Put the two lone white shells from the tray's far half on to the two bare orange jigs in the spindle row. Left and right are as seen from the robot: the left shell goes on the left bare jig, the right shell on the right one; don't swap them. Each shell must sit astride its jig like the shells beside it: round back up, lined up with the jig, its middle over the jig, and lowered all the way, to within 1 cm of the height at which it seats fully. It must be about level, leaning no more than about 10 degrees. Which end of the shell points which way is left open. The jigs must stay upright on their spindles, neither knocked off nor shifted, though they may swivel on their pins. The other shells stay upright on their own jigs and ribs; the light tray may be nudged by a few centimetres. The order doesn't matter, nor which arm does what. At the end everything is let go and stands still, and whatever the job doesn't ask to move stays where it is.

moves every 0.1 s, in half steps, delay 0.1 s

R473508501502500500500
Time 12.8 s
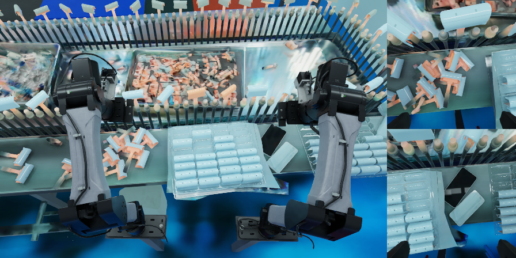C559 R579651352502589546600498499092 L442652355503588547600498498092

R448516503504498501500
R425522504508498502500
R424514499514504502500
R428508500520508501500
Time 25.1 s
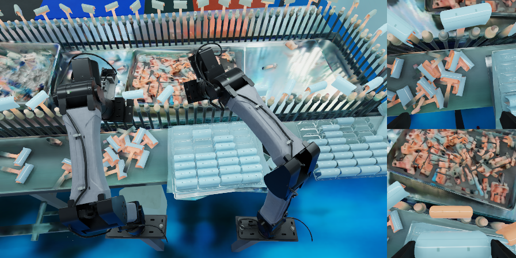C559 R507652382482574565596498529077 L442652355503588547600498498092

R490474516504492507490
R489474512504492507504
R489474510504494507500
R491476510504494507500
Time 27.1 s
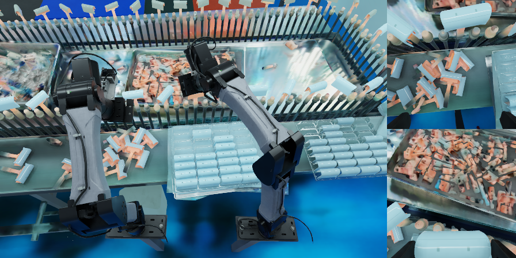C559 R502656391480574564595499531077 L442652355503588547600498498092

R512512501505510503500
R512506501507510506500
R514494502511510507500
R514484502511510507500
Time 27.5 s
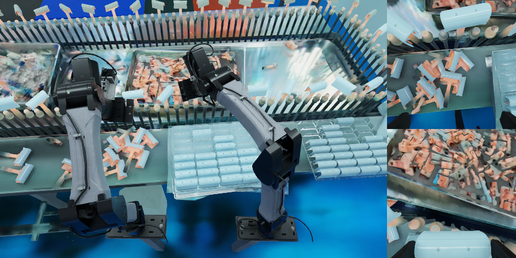C559 R502662391481576562595498531077 L442652355503588547600498498092

R515484498509508506500
R515490498507508506490
R516494496507508506490
R515500498505508503504
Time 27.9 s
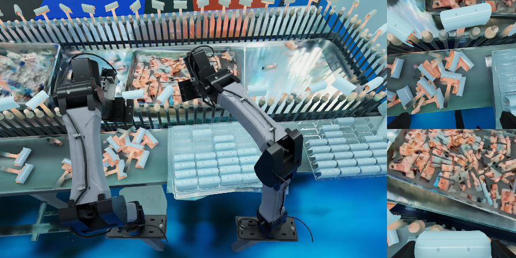C559 R502662392480574564595499531077 L442652355503588547600498498092

R515504500503508503500
R515504500503508503500
R515504500501508502490
R513504499501508502490
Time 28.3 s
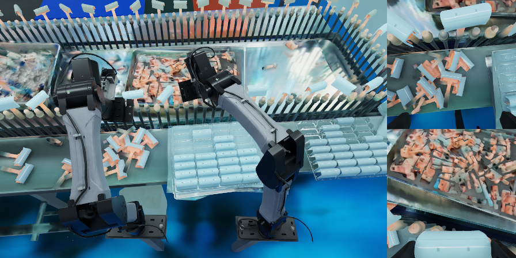C559 R502662392479573565595500531077 L442652355503588547600498498092

R515504500501508502504
R515504500501508502500
R513504497501508502500
R513504499500508500490
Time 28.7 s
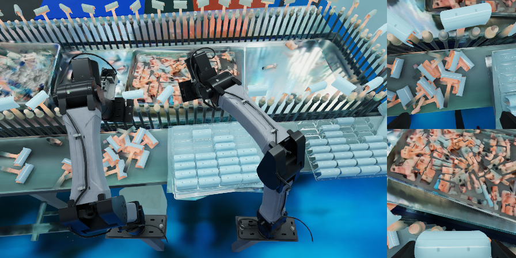C559 R502662391479572566595500531077 L442652355503588547600498498092

R513504499498508500504
R513504499498506500500
R511504499499506498500
R511504499499504498490
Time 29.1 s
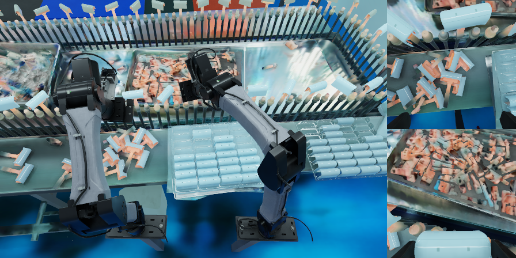C559 R502662391479572567596501529077 L442652355503588547600498498092

R511504499
R509504498499502498504
R509504498
R507504498
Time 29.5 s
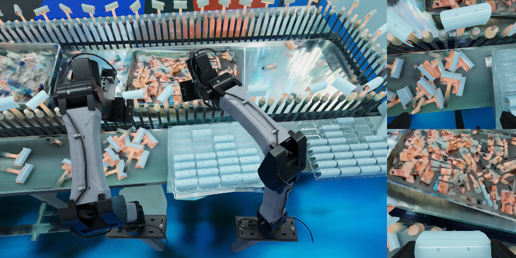C559 R503662392480571567596501528077 L442652355503588547600498498092

R503504497499500498490
R501504496
R499504496499498498504
R499504496
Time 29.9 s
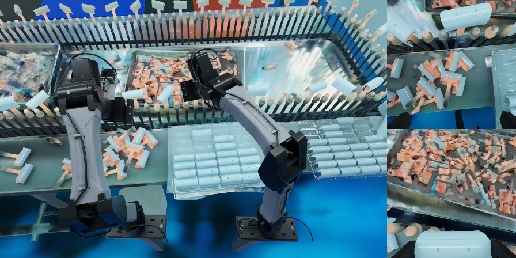C559 R503662392481571567596501526077 L442652355503588547600498498092

R497502495
R497504495498498500490
R497502495
R497502495498498500504
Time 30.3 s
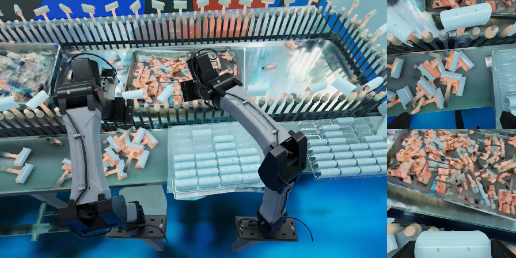C559 R504662392481571567596500526077 L442652355503588547600498498092

R497502495
R497502497
R497502497498498500516
R497502497498498500515
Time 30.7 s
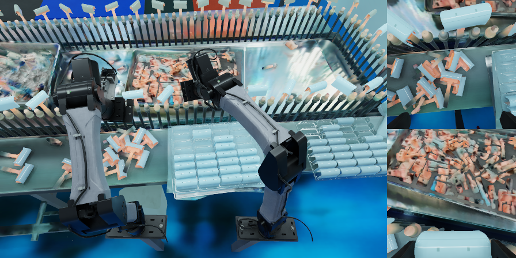C559 R504663392481572567596500526079 L442652355503588547600498498092

R496500499500498500510
R492490506
R489486510505498503500
R490486508505498503500
